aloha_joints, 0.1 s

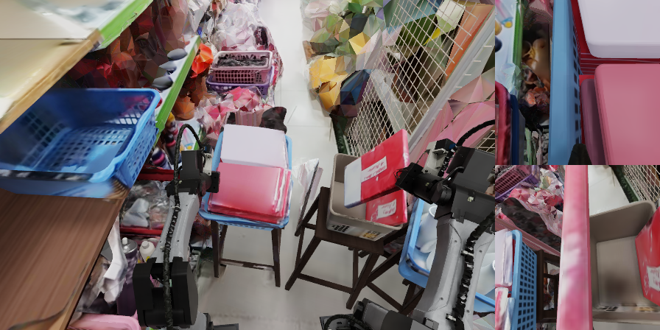R joints -34 70 89 -60 -26 11, 301 -340 1071, 81 -1 -59, -32 -84 -43, 11. L joints -2 92 78 -32 7 8, 447 191 930, 69 -15 -71, -22 -97 -1, 0. Camera -78 78 1603, 65 -2 -76, -7 -100 -3
[-0.042, 1.597, 1.369, -0.562, 0.129, 0.137, 0.00, -0.592, 1.224, 1.550, -1.046, -0.459, 0.200, 0.12]

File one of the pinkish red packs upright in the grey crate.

[-0.036, 1.600, 1.368, -0.562, 0.131, 0.139, 0.00, -0.627, 1.326, 1.572, -0.893, -0.317, -0.004, 0.00]
